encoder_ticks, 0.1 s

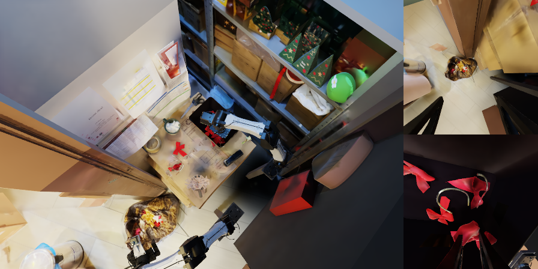R joints 21 121 105 -80 3 102, 362 -103 98, -7 -8 -99, -99 -15 8, 27. L joints 68 129 119 -81 30 91, 238 600 120, 46 -20 -87, -39 -92 1, 95. Camera 189 235 1351, 19 -20 -96, -72 -69 0
2282,3420,3245,1139,2081,3205,27,2825,3512,3398,1125,2388,3084,95

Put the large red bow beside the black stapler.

2280,3419,3246,1136,2080,3204,20,2825,3512,3398,1125,2388,3084,95
